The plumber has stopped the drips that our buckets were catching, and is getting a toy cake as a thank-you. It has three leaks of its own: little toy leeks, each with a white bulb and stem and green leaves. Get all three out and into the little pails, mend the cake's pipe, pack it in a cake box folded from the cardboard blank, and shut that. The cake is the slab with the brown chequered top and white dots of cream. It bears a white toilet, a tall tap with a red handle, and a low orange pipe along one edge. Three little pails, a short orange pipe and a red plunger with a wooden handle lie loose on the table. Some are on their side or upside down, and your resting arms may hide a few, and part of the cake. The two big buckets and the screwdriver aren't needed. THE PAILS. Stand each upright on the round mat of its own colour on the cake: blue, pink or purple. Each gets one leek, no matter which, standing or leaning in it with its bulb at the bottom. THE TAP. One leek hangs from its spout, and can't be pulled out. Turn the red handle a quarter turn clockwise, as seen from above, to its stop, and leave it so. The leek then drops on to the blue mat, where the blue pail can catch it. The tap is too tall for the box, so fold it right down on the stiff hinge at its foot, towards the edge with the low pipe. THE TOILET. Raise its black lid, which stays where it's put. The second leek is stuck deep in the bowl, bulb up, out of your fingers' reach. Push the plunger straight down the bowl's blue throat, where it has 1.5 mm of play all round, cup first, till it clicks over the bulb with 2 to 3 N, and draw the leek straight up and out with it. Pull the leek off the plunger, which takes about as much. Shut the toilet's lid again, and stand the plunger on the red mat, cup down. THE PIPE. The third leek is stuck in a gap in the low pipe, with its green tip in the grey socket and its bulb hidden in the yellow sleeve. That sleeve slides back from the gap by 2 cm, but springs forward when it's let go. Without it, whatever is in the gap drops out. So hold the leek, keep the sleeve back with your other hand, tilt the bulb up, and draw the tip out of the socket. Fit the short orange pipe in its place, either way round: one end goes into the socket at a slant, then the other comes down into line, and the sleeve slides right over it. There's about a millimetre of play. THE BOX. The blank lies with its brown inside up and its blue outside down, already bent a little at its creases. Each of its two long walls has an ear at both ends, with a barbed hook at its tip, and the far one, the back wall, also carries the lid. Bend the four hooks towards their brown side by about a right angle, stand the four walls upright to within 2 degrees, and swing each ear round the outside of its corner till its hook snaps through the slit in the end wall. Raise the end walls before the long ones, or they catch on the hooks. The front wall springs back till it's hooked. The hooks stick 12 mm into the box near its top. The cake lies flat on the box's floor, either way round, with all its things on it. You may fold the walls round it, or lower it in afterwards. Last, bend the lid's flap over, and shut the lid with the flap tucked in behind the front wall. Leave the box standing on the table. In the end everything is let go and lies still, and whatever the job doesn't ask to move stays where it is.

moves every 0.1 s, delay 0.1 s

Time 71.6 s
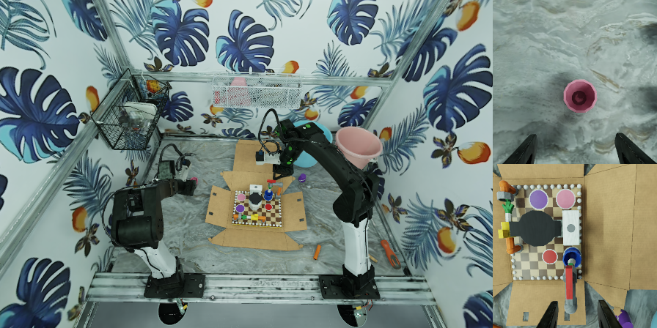C551 R529667377470595502508500600037 L434701386519577560596498473070

R498502498 L502494503
R498502498 L502494503
R498502498 L502494503
R498501498 L502494503
R498502498 L502494503
R498502498 L501495502
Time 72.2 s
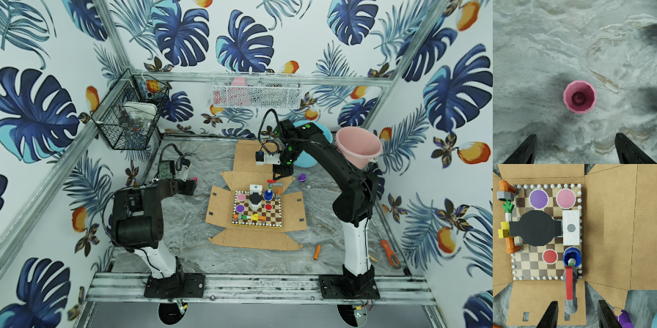C551 R529667377470596502508501600037 L434700386519577561596498472070

R498502498 L501495502
R498502498 L501496502
R498502498 L500496501
R498502499 L500496501
R499502499 L501496501
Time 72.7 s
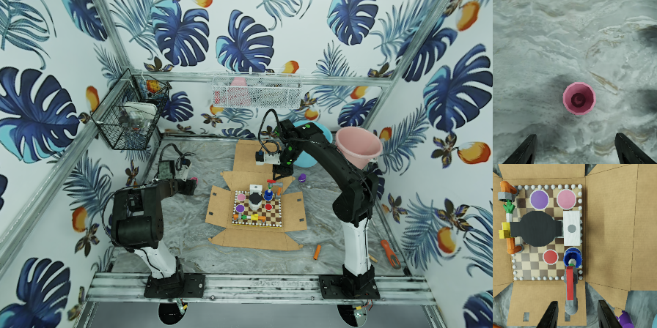C551 R529667377470595502508501600037 L434700386519577561596498472070

R499501499 L500496501
L500496501
L500496501
L500496501
L500496501
R496506498500499501493 L500496501
R494510497501499501493 L500497501
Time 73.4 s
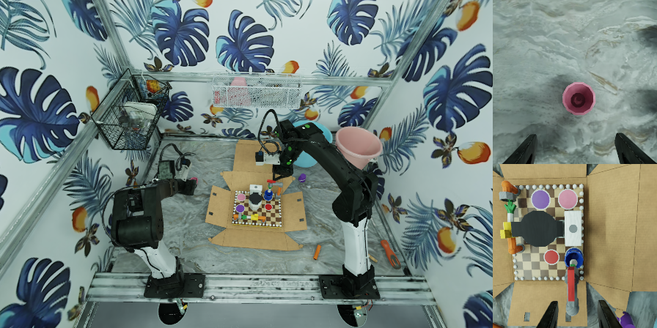C551 R529667376470595500507502600034 L434700386520577561596498472070

R494514495 L500497501
R494509497 L500497501
R495500500504501503500 L500497501
R496496502505502503500 L500497501
